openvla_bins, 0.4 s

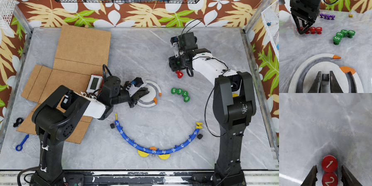R 171 -142 976, -17 -5 99, 94 -30 14, 43. L 29 -8 900, 87 -18 45, 37 85 -38, 11. Camera 854, 0 -41 -91

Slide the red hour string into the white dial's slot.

128 128 129 128 128 129 97 128 128 128 128 128 128 0
